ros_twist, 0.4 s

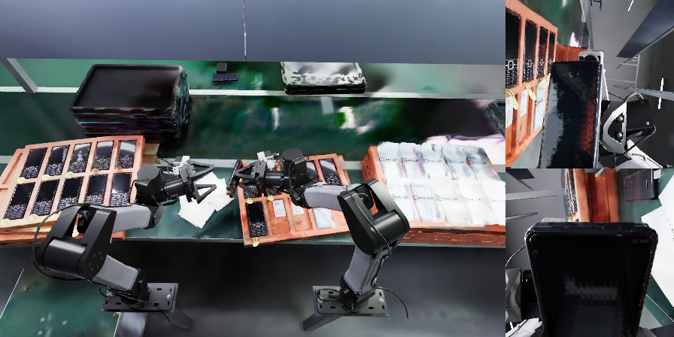R 324 22 164, 16 97 -20, -10 -19 -98, 55. L 315 111 183, 41 -91 -8, 12 -3 99, 88. Camera -149 -22 903, 57 1 -82, 2 -100 0

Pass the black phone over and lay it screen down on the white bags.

right_twist: {linear: {x: 0.012, y: 0.018, z: 0.009}, angular: {x: 0.17, y: 0.00, z: -0.04}}
right_gripper: {position: 0.038}
left_twist: {linear: {x: 0.008, y: -0.028, z: -0.001}, angular: {x: 0.01, y: 0.01, z: -0.01}}
left_gripper: {position: 0.088}
